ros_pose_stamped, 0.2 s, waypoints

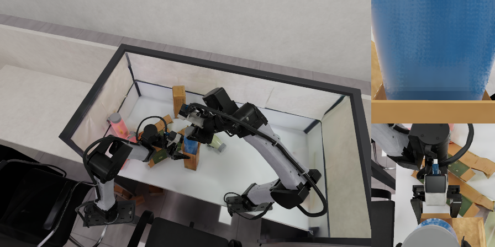R 215 -63 343, 22 61 -76, 92 -38 -4, 43. L 218 -58 165, -39 -92 1, -92 39 2, 61. Camera -118 -24 982, 50 -3 -86, -7 -100 -1
right_pose: {position: {x: 0.2154, y: -0.0631, z: 0.3433}, orientation: {x: -0.783, y: -0.516, z: -0.277, w: 0.208}}
right_gripper: {position: 0.0433}
left_pose: {position: {x: 0.2178, y: -0.0579, z: 0.1653}, orientation: {x: 0.394, y: -0.584, z: 0.386, w: 0.596}}
left_gripper: {position: 0.0609}

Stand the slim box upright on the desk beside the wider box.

right_pose: {position: {x: 0.2158, y: -0.0644, z: 0.3362}, orientation: {x: -0.788, y: -0.510, z: -0.278, w: 0.205}}
right_gripper: {position: 0.0330}
left_pose: {position: {x: 0.2177, y: -0.0579, z: 0.1653}, orientation: {x: 0.394, y: -0.585, z: 0.386, w: 0.596}}
left_gripper: {position: 0.0503}
